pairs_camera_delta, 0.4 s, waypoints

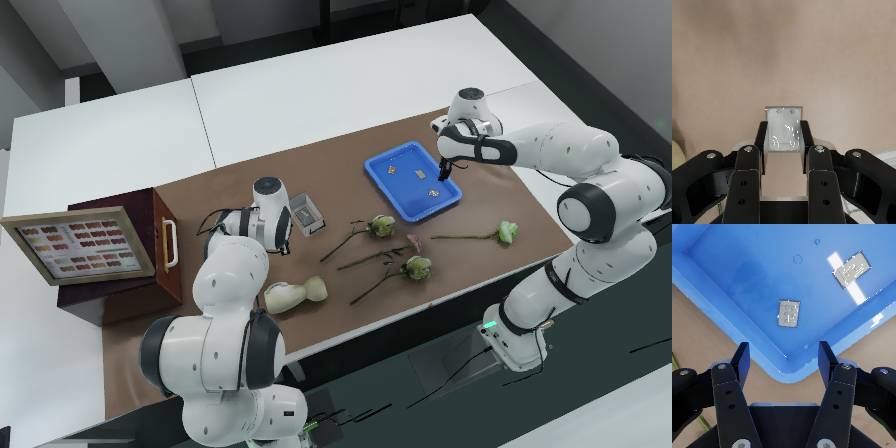R 378 -184 1290, 1 52 85, 21 -83 51, 58. L -171 79 1194, 0 51 86, -30 -82 49, 27. Camera 1150, 0 -51 -86

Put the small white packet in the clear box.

R: position x=+0 y=+0 z=+0 rotation rx=+0.0 ry=-0.1 rz=+0.1 grip=-1 | L: position x=+39 y=-98 z=+15 rotation rx=+0.0 ry=-4.5 rz=-8.2 grip=-11
